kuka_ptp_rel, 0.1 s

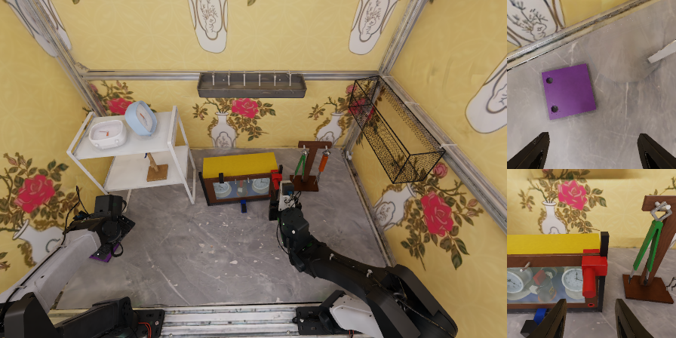R joints 33 73 24 38 27 7, 351 -166 181, 98 10 -16, 10 -99 -2, 46. L joints 7 70 41 -40 -25 -52, 240 411 86, 26 46 -85, 89 -45 3, 87. Camera -63 -63 801, 65 -2 -76, -2 -100 1

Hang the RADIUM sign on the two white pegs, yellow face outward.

R: PTP_REL {A1 -0.03, A2 -0.06, A3 -0.04, A4 -0.03, A5 -0.02, A6 0.00}
R: GRIP(46.0)
L: PTP_REL {A1 2.39, A2 1.23, A3 0.66, A4 -0.04, A5 0.43, A6 0.77}
L: GRIP(90.6)
